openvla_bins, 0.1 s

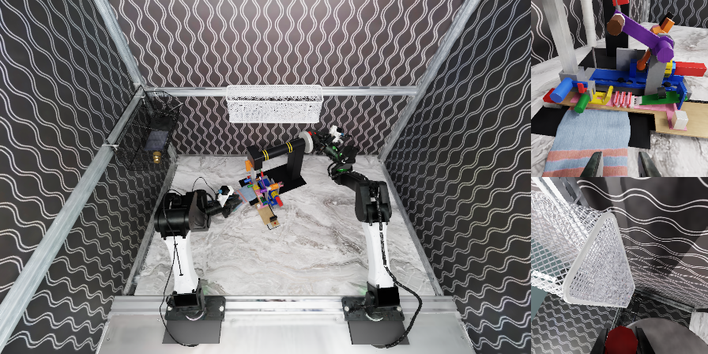R 209 -195 980, -70 -70 12, -16 32 94, 19. L -126 102 1007, 81 -29 50, 55 65 -52, 28. Camera 900, 0 -63 -78

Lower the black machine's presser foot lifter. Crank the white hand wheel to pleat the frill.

127 127 129 128 128 128 16 128 128 128 128 128 128 75
